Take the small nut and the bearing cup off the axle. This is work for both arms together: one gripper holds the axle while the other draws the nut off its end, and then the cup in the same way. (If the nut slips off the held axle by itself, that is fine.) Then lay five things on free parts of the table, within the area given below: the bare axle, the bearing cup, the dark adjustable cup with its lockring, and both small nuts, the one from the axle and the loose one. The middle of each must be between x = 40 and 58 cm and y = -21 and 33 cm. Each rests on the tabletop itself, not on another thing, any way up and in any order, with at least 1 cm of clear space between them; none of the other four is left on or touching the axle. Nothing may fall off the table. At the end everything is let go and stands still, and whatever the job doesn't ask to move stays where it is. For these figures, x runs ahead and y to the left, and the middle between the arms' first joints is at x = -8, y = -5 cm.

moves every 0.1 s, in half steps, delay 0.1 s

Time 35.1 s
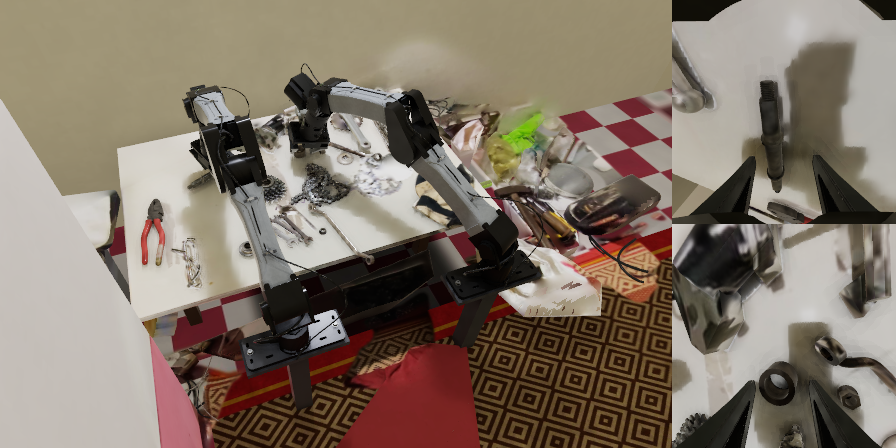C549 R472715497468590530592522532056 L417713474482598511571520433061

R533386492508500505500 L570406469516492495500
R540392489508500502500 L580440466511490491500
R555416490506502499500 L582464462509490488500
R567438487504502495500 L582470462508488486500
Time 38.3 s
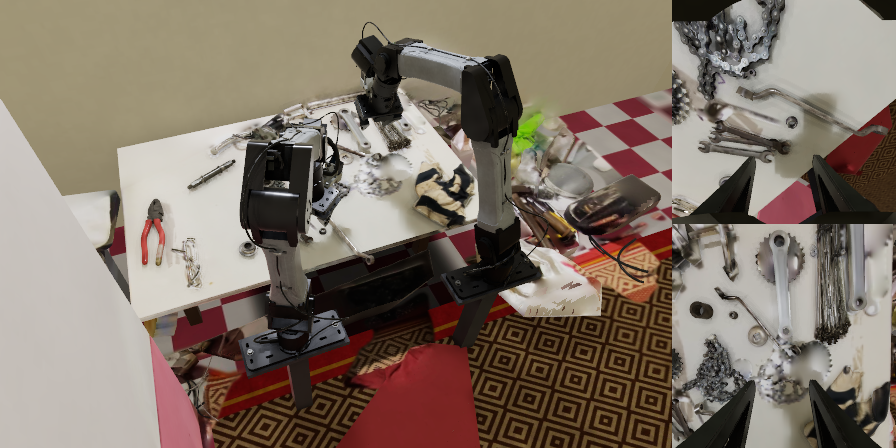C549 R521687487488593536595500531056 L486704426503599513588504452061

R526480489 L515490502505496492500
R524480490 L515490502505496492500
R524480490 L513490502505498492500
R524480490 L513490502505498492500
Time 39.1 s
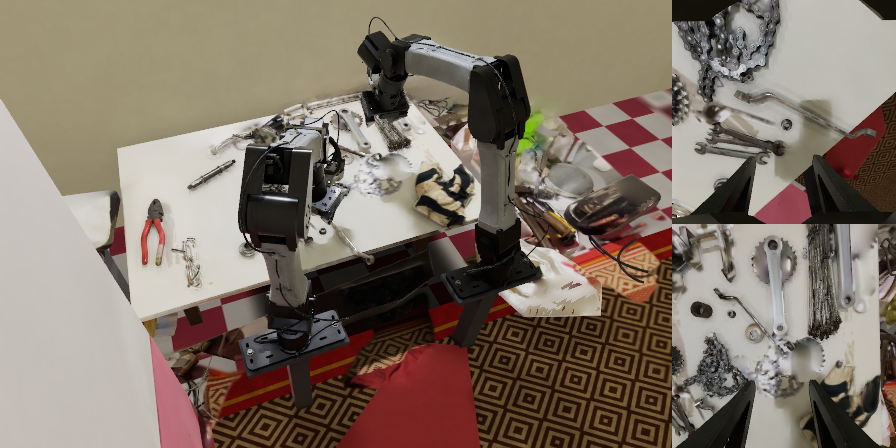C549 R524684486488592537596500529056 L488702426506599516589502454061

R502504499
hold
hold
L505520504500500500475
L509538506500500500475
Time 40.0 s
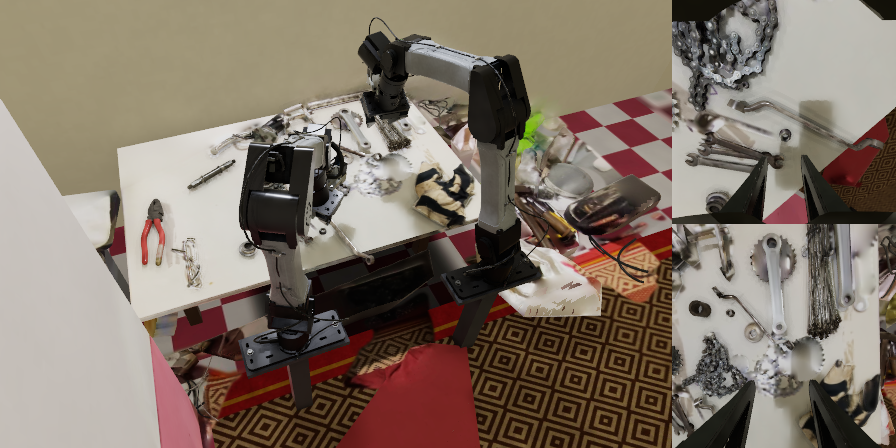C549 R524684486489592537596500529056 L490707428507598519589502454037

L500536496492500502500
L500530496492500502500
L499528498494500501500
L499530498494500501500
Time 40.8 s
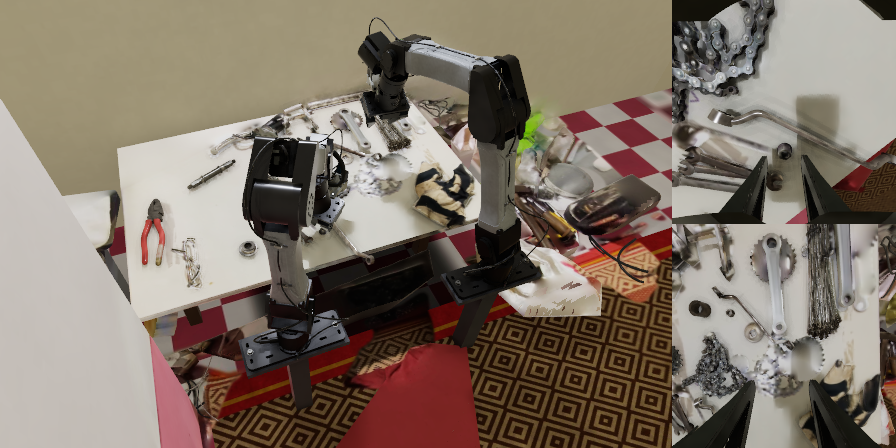C549 R524684486489592537596500529056 L491713429507598518589502454037

L500524496494500501500
L499520494494500501500
L499516494494500501500
L499514494494500501500
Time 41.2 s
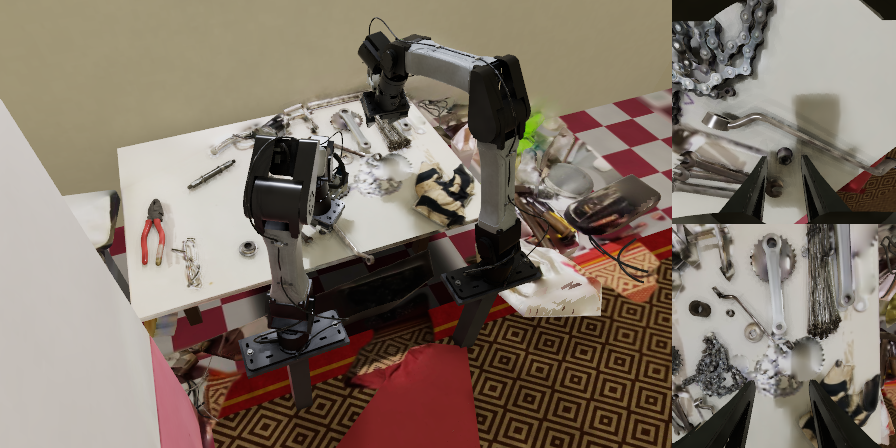C549 R524684486489592537596500529056 L491715429507598518589502454037

L500514496494500501500
L500514496494500501500
L500510496
hold
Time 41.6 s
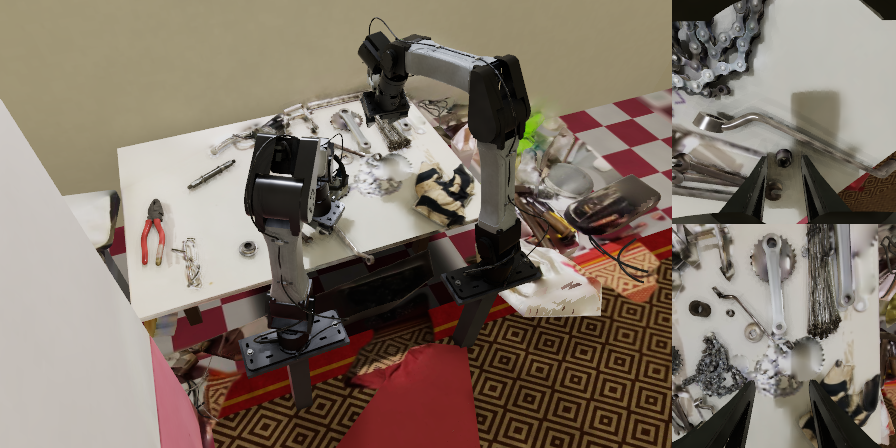C549 R524684486489592537596500529056 L491716429507598516589501454037

hold
hold
L500500500498500501464
L498500501501500502464
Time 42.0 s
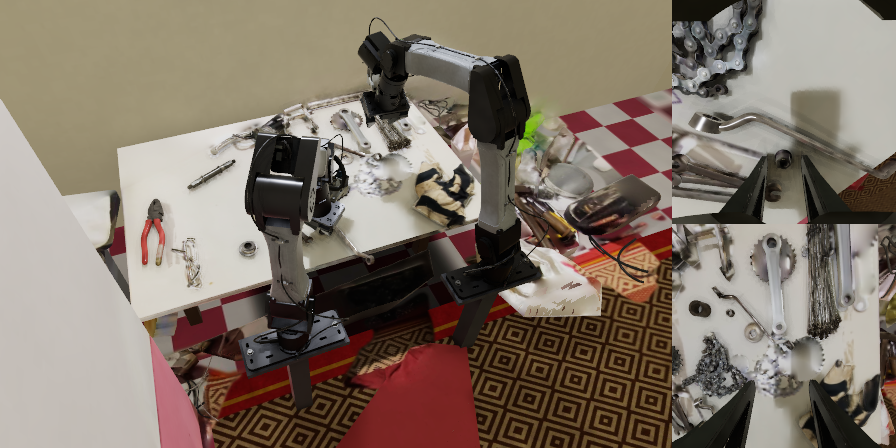C549 R524684486489592537596500529056 L491717428507599515589501454025

L498498501501500502487
L498498501501500502487
L498498501501500502487
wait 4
L498470501
L500440500
L493398519
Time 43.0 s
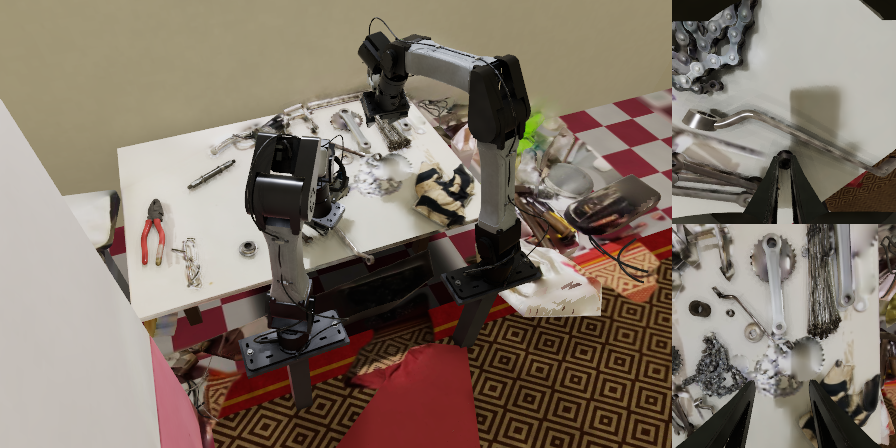C549 R524684486489592537596500529056 L490716426506599511589500454014

L488366545515498498490
L466388563515488498490
L446424568513478499490
L434452564507474500490
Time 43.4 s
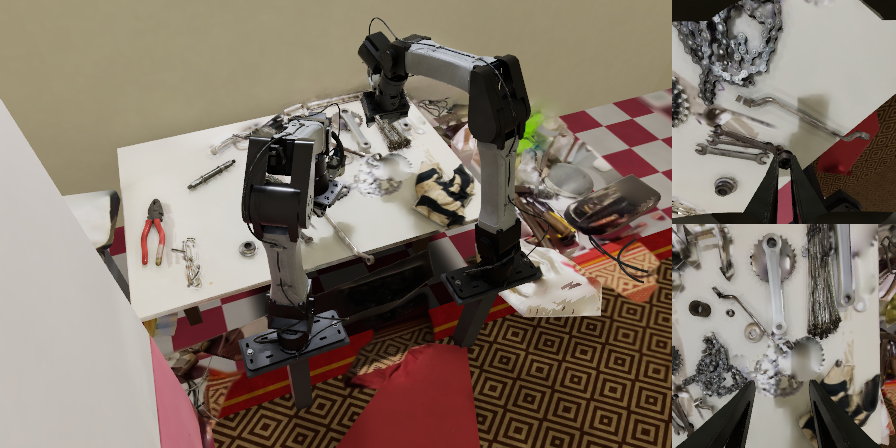C549 R524684486489592537596500529056 L488700430506599513590500457014

L429472560500474500490
L427476561500474500490
L425478565503474501490
L448482546503482501490
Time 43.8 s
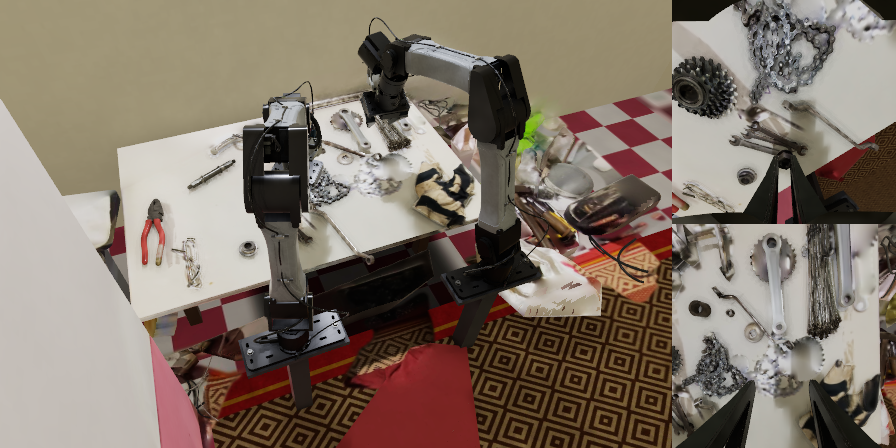C549 R524684486489592537596500529056 L477696439504599513596500471014

L448484546501480502490
L440486551500478500490
L425486562503472501490
L442490543503478501490
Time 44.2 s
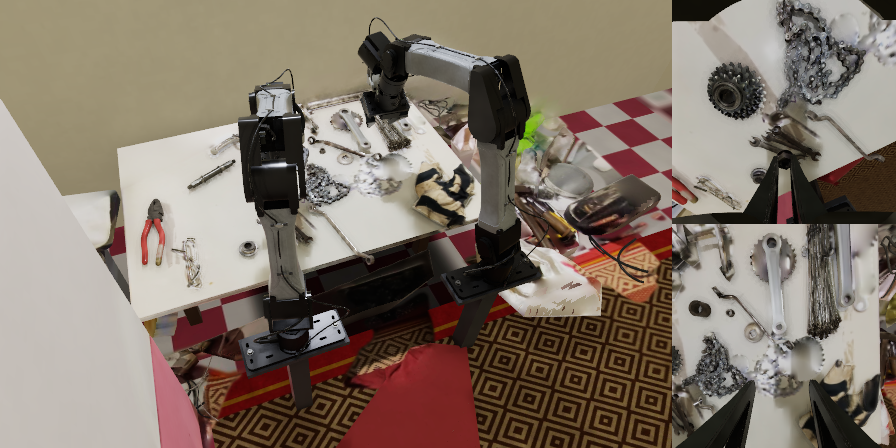C549 R524684486489592537596500529056 L467694447501599513599501483014

L443494542501478502490
L439494549500476500490
L424498560501472502490
L441500541501478502490
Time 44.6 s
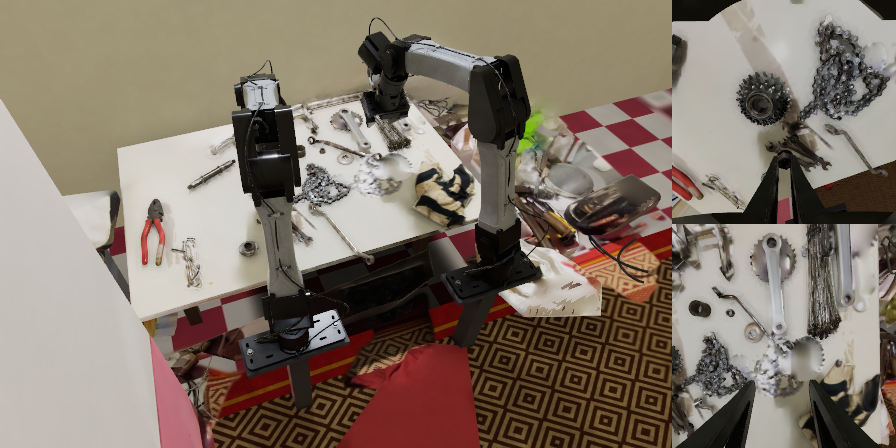C549 R524684486489592537596500529056 L460694453500599512600501493014

L442502540501478502490
L437504546500476500490
L420508558501470502490
L439508537501478502490
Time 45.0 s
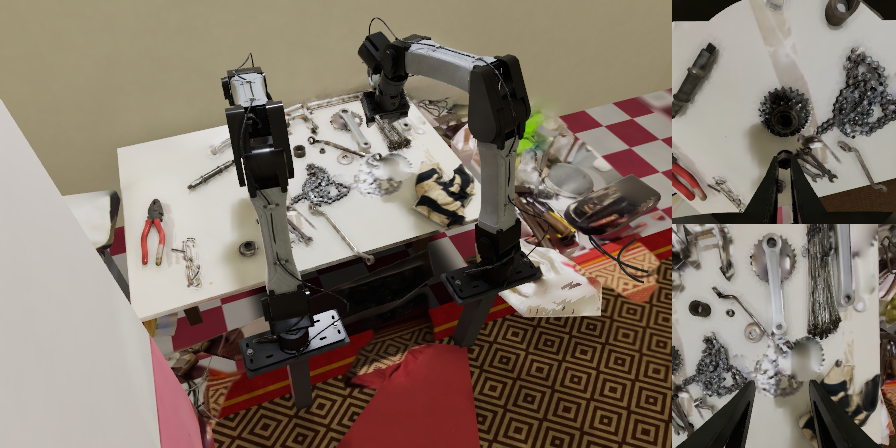C549 R524684486489592537596500529056 L451695460499599511600501504014

L439508537501478502490
L435506544501476502490
L420512558501470502490
L437514536498476501490
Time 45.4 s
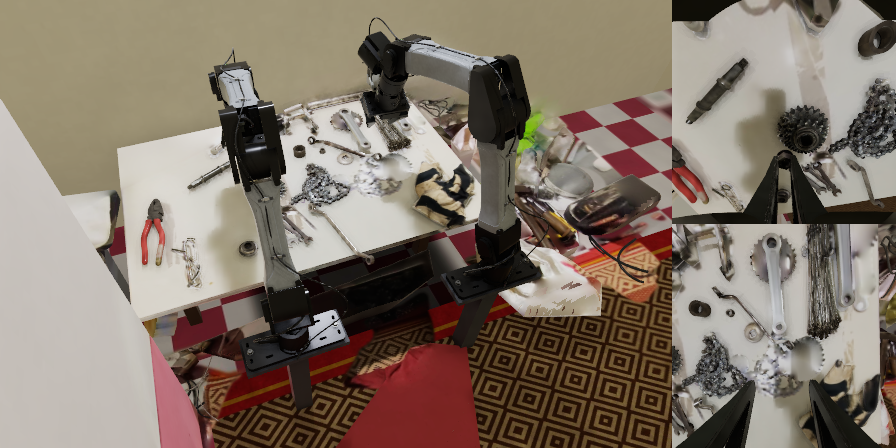C549 R524684486489592537596500529056 L442697467497599510599501515014

L444532532498478501490
L449538531498482501490
L450542530498482501490
L462550514495486499490
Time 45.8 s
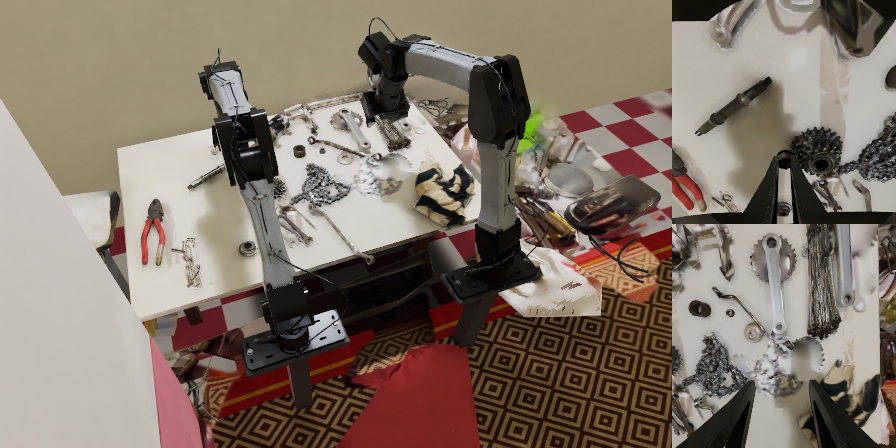C549 R524684486489592537596500529056 L434703474496600508597502525014

L473546505495490499490
L480538503496494500490
L482530501
L482526501
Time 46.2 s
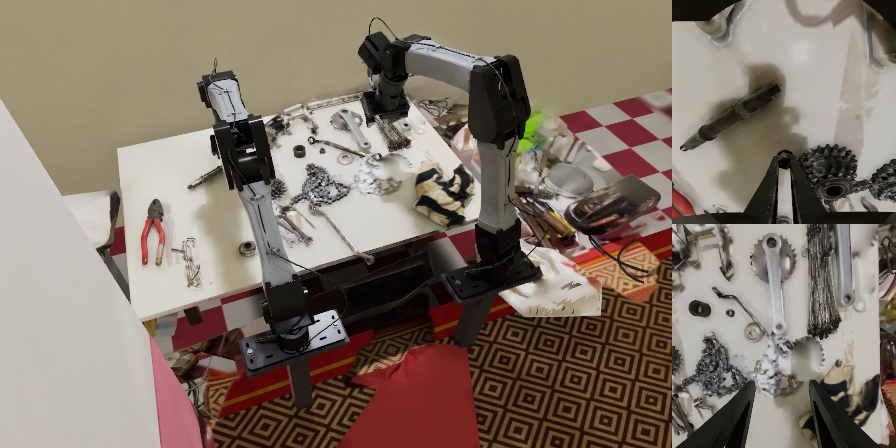C549 R524684486489592537596500529056 L433709474497600504596502528014

L482526501
L487532494
L488530491
L487522494
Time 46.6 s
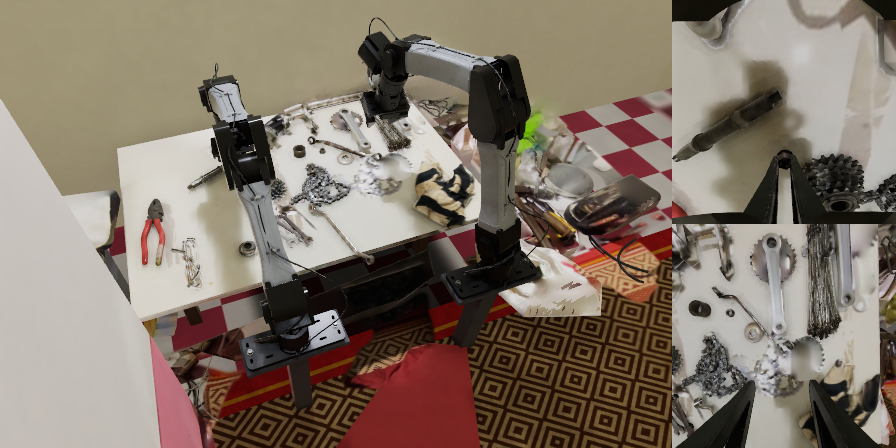C549 R524684486489592537596500529056 L433712475497600505596502528014

L487520494
L487522494
L489520493
L487510494
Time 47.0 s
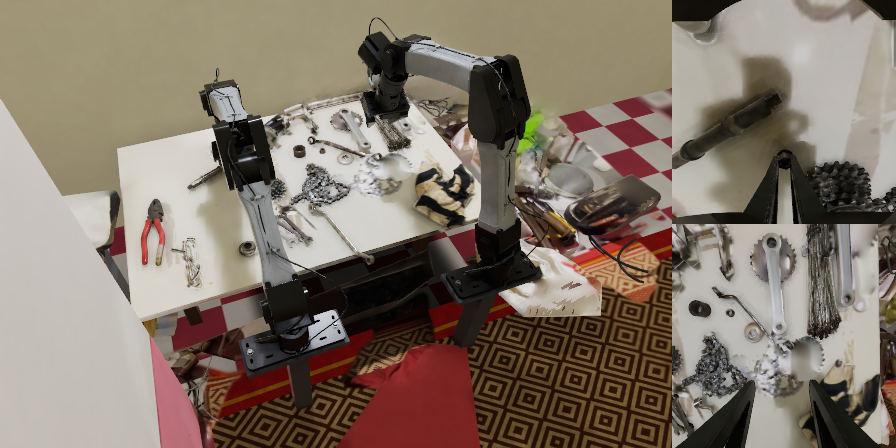C549 R524684486489592537596500529056 L433715475497600504596502528014

L486506497
L486506497
L486506497
L486506497
L486506497
L489506497
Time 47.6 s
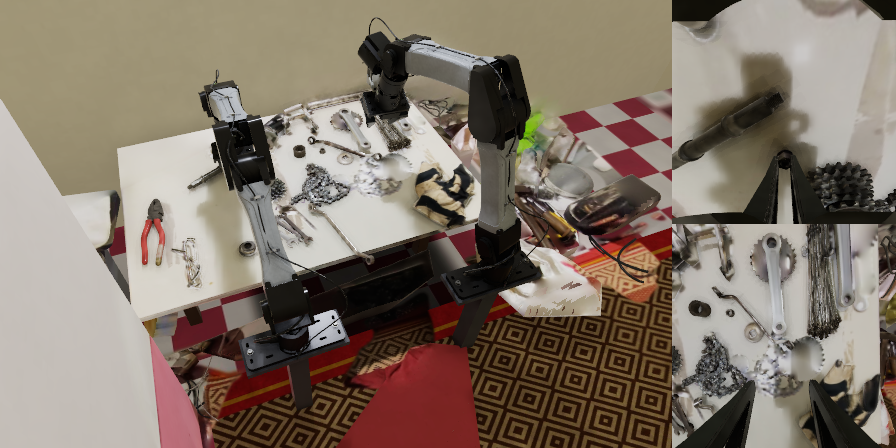C549 R524684486489592537596500529056 L432715474497600504596502529014

L495506499
L499506498
L502506499
L502506499
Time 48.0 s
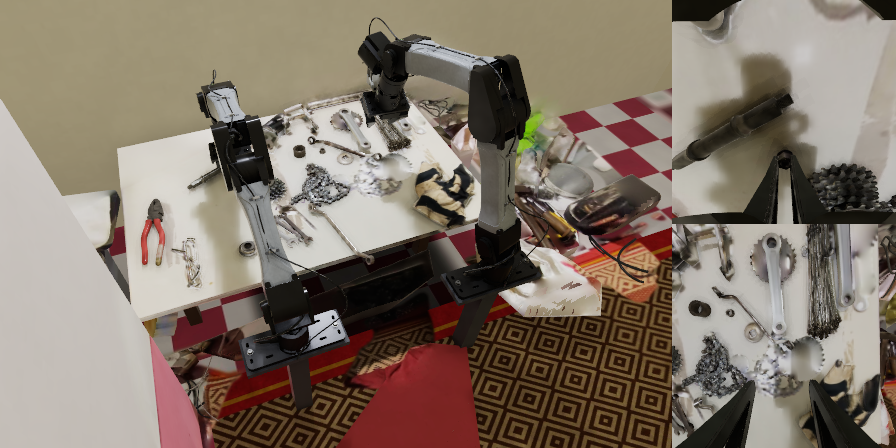C549 R524684486489592537596500529056 L431715474496600505596502530014

L503506498
L503504498
hold
hold
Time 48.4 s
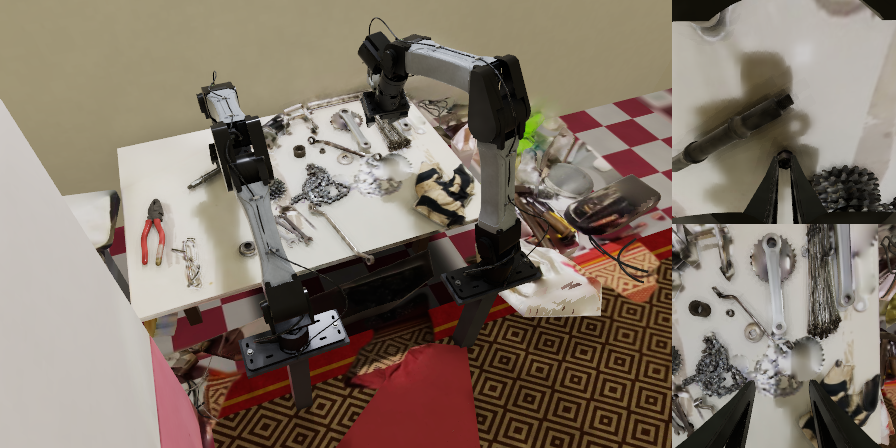C549 R524684486489592537596500529056 L431716474496600504596502530014

hold
L502498499499500498540
L500496500500500500540
L500470500503500501538
L500444500507500503513
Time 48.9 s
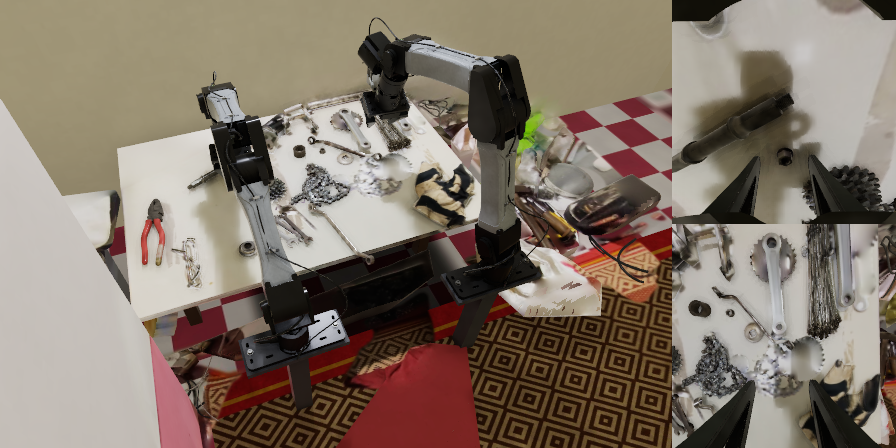C549 R524684486489592537596500529056 L431716474496600504596502530058

L505410485512500504506
L507376473520500506500
L513376452520500506500
L513394441520500506500
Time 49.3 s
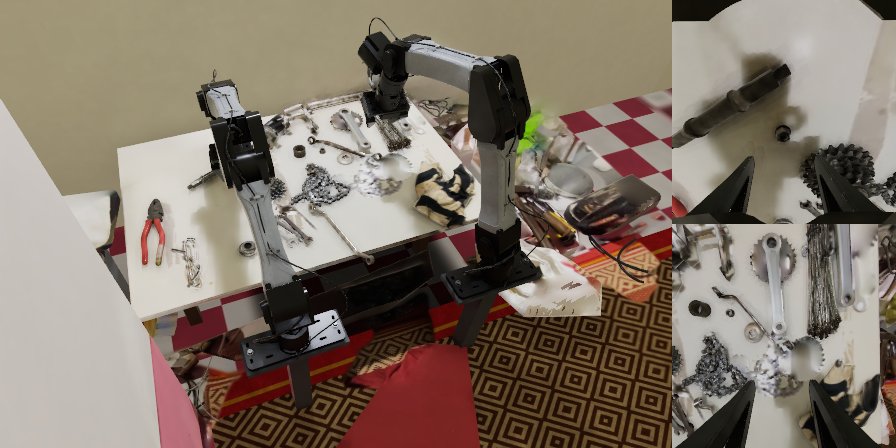C549 R524684486489592537596500529056 L433710469497600503596502530064

L514430431511500503500
L516458422
L518466421507502500500
L517460424508504502500
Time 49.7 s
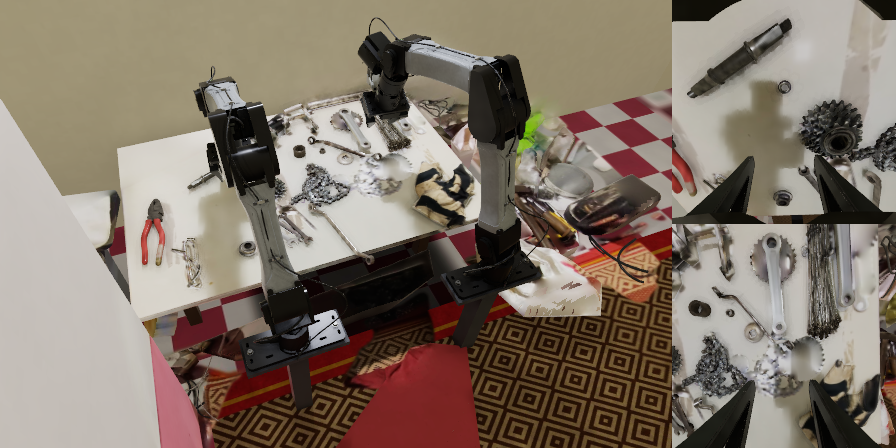C549 R524684486489592537596500529056 L436703456495600506595503531064

L518456426511504503500
L519462427511504503500
L518470426511506503500
L518478426511506503500
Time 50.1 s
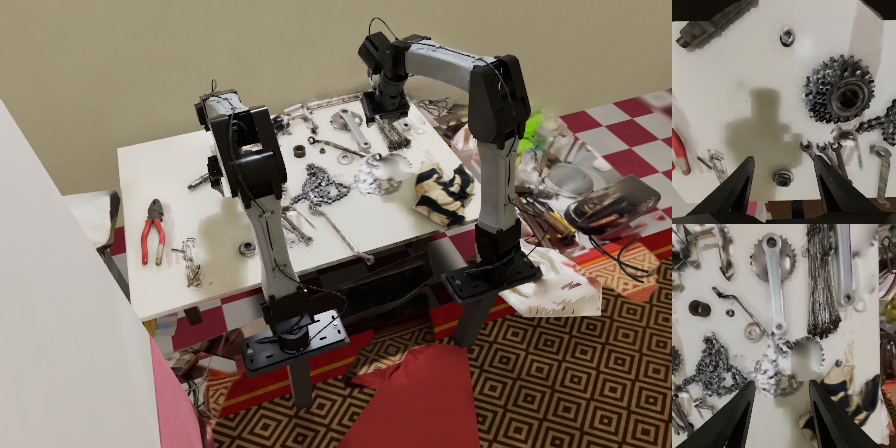C549 R524684486489592537596500529056 L439701442495600507595503532064

L520484425513506502500
L521486426513506502500
L522490428513506502500
L521492438513506502500
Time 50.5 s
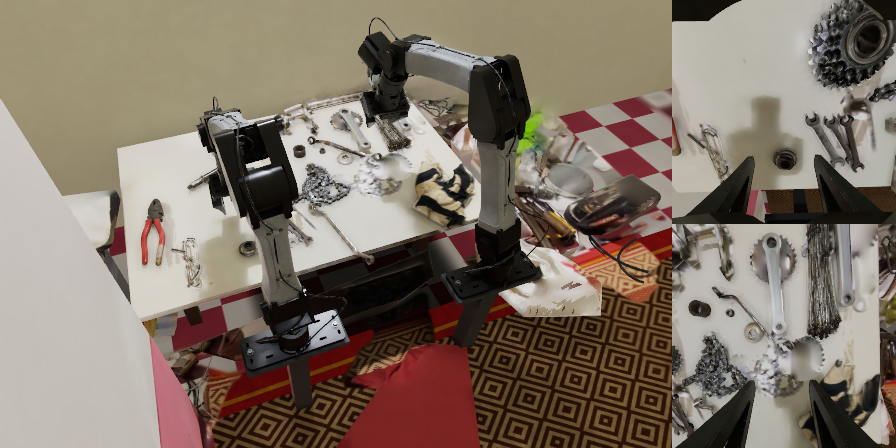C549 R524684486489592537596500529056 L442701428494599509595503532064

L519494446512506500500
L516494457512506500500
L512490477512506500500
L510490482510506501500
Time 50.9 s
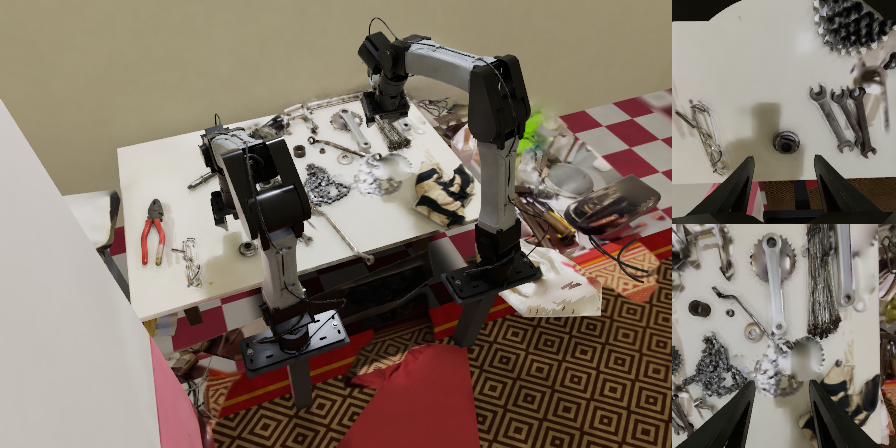C549 R524684486489592537596500529056 L445703418493599511595503532064

L510490485510506501500
L510492482509506499500
L506490487510506501500
L505490490510506501500
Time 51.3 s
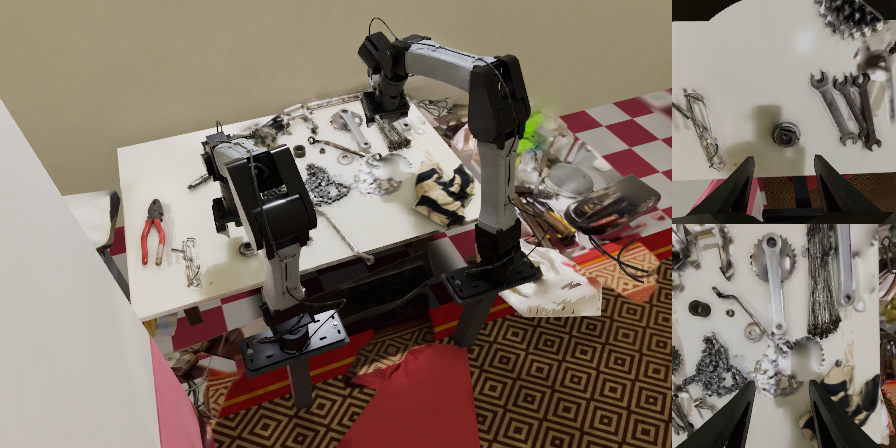C549 R524684486489592537596500529056 L446703414493599512595503532064

L507490489510506501500
L508490490509506499500
L506490491509506499500
L505488497509504499500
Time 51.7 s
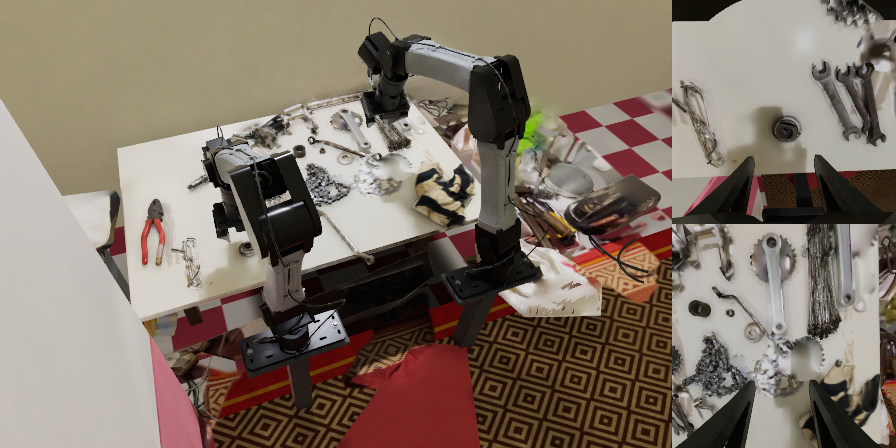C549 R524684486489592537596500529056 L447704412493599512595503532064

L505488501509504499500
L503488505509506499500
L503488505509506499500
L503488505509504499500
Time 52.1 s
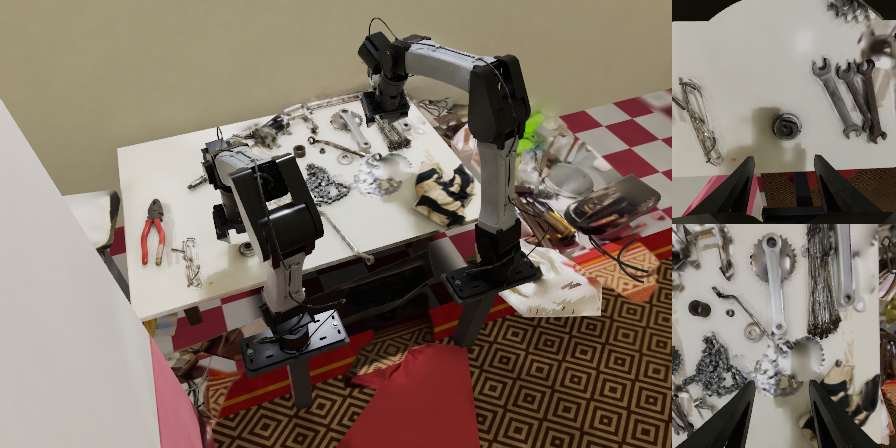C549 R524684486489592537596500529056 L447704411493599513595503532064

L503488505507504500500
L503490505507504500500
L502494503
hold
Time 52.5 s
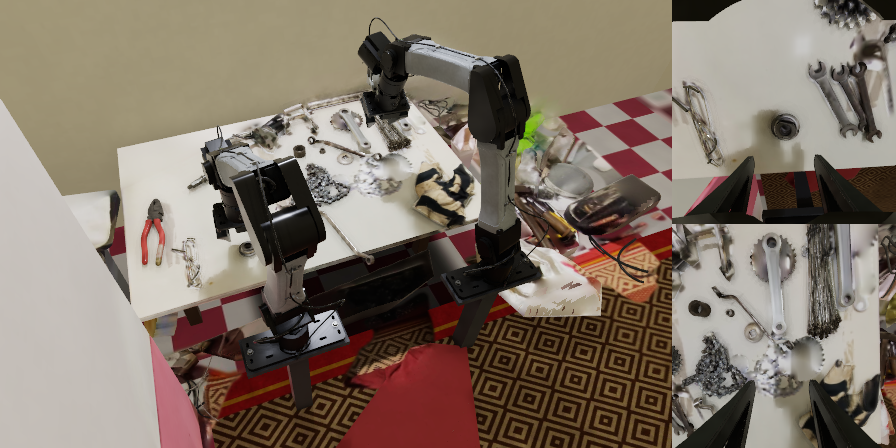C549 R524684486489592537596500529056 L447702412493598516595502530064

hold
hold
hold
L499524503
L500542504
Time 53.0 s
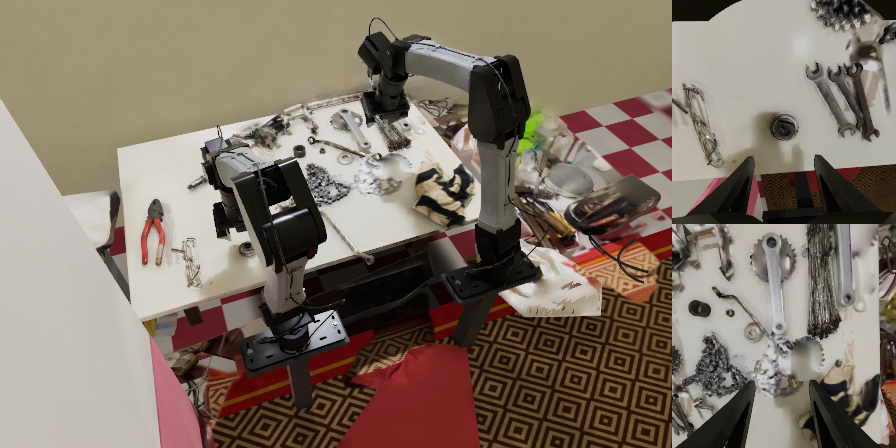C549 R524684486489592537596500529056 L447703412493598518596502530064

L503550501
L505550497493500497500
L504542500493500497500
L504536500493500497500
